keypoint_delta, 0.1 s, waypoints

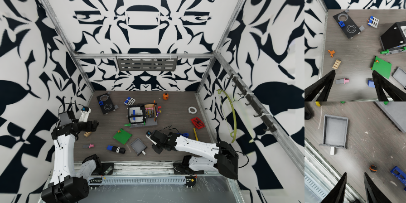R 40 804 260, -27 94 23, 63 0 77, 38. L -402 681 365, 5 78 62, 100 1 -9, 89. Camera 891, 1 77 63, 100 -1 0

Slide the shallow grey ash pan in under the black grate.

R470494482491493535505491521 L499499501506501498497501500
